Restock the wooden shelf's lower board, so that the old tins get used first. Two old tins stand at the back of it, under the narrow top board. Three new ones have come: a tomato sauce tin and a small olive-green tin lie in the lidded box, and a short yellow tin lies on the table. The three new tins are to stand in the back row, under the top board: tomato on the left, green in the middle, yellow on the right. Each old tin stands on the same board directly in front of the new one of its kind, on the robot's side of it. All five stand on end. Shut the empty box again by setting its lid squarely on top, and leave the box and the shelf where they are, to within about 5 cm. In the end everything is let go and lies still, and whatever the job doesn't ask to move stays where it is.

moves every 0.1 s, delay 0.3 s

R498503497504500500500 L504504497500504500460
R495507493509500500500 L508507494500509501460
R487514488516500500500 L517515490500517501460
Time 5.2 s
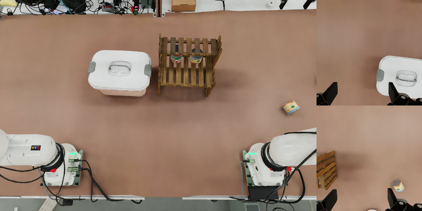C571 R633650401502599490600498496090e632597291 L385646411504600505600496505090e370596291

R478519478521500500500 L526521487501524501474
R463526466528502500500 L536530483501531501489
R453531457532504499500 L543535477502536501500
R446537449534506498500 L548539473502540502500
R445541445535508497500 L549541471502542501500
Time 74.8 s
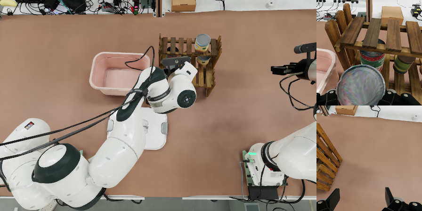C571 R629681356490582557598500518082e689653213 L515713377492567574599500511062e438639248

L506517517
Re494494497 L505522517
R501502499e492495494 L502522511
R503504498 L501519504
R504503504496500498507 L503512500
R503501509493499497507 L504507498501503499490
R492493523486497496507 L504504499
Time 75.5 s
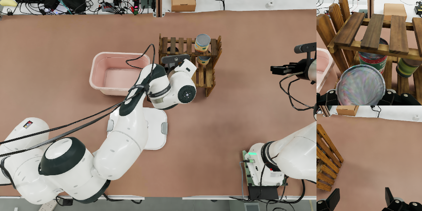C571 R628680356489581557598501518082e689653213 L514718381490568573599501513062e440641252

R482486537481495494500 L504502499
R456481551479492491500 L503502499501502499527
R433479561479490489500 L503502499501502499527
R414488559487489490500 L499503498501502499527
R406496554494490491500e446405602 L495504498501501500522
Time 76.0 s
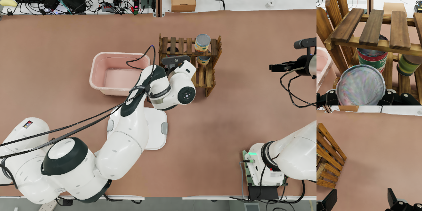C571 R626679358485586550598505520090e689644220 L514720382490567573599501512062e441642252

R406504546502492494500e440427576 L493497492500500500509
R413509539507493497500 L494490486
R417506535510494500500 L498478475
R417503533511495502500 L499468467
R426498530511497501500 L496466459497501500500
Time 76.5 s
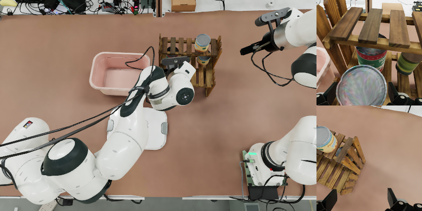C571 R593675374482590539593503536090e682612255 L515720381492567574599500511088e441642250

R433496530510498500500e438473529 L492469455494503500500
R449496525509499499500 L480476450487510500500
R461496521507500498500 L469482446481516501500
R477498516505501498500 L459490441476524503460
R488498513503502497500 L453498436472529504460
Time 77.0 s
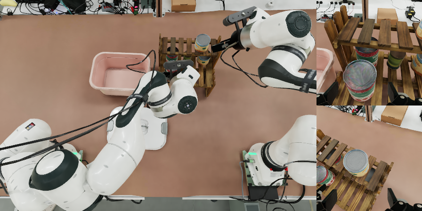C571 R564675381473584547590504544090e665601268 L518710371496566575600498507088e435637243

R495498511502502498500 L451511433469534506460
R498499510502502498500 L452522431467537508475
R499500510502502498500 L456534433467540510491
R499500509502501497500 L461542437468542512500e422445587
R499501509502501497500 L464547441471544513500e437462584
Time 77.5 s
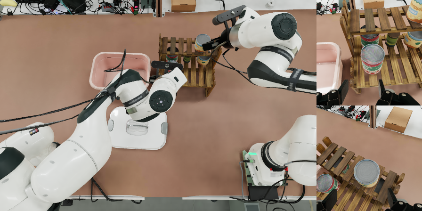C571 R557674384473582550590502544090e658598270 L506702355511580560598501481053e415615243

R499501508 L465548445474545513500
R499502506 L464545447479546514500
R499501503 L463543448482546514500
L464540448486546514500
L463537449490546514500
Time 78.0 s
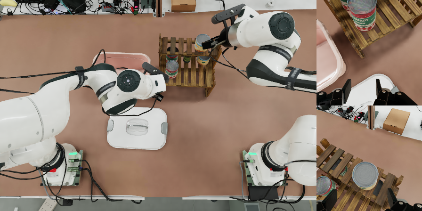C571 R556674386475582552590500544090e656597271 L490712339518595525578502438048e392598262

R501499498 L464536450493545513500
R502500498 L464535452494544512500
R502500498 L467532458496538510500
R502500498 L470528464497533509500
R502500498 L475524469498527508500
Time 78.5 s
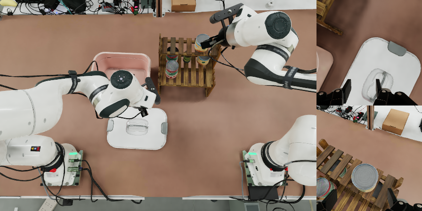C571 R556675387476582552590499543090e654597272 L477725324510599505534501406048e386596268

R502500498 L478521471499524507500
R501499498 L484515479499517505500
R501499498 L488511485499512504500
R501499498 L492507491500508502500
R501499498 L493505494500506502500
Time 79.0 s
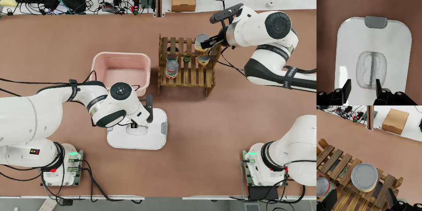C571 R556675387476582552590499543090e654597272 L469733314503600500501500400048e386596267

R501499498 L493505494500505502500
R501499497 L493505494500505502500
R501499498 L494504494500504502500
R501500498 L496502496500503501500
R501501498 L498501499
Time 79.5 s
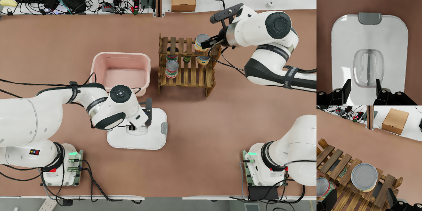C571 R556675387476582552590499543090e655597272 L468735312501600500495500400048e385596266

R500502498
R500502498
R500502498
hold
hold
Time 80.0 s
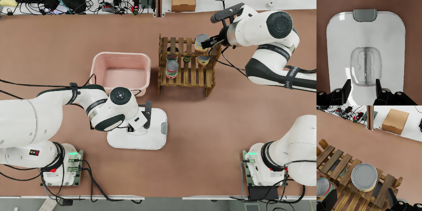C571 R556674387476582552590499543090e655597272 L467736311500600499492500400048e385596266

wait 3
R496505507 L506507499500500502500
R492510512 L512515499500500504500
R487526522 L511529497499499503500
R482540532 L513541491496497499500
R480551537 L515552488491497495500
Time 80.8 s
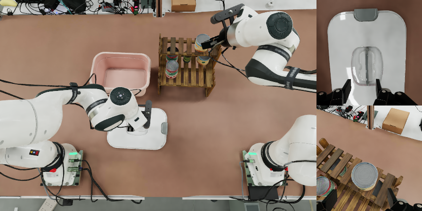C571 R556675386475582552590500543090e655597272 L466736312499600502491502400048e386596268

R480555539 L514560486489496493500
R483547534 L508555485488496494500
R487537530 L504547483490496496500
R490521525 L505530486493497497500
R493510521 L509514490496498498500
